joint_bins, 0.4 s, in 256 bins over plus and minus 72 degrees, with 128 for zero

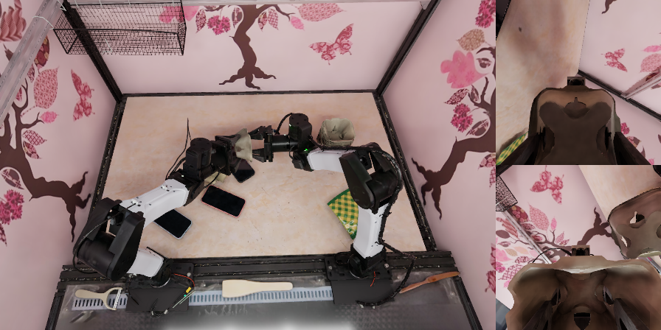R joints 26 114 62 41 -61 110, 369 32 169, 6 99 -11, -51 -6 -86, 54. L joints -29 84 40 23 14 -109, 357 56 174, 67 -65 -34, 51 7 86, 65. Camera -126 47 917, 49 -2 -87, -4 -100 0

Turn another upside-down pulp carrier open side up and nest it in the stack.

128 128 128 128 128 129 171 128 128 128 128 128 128 255
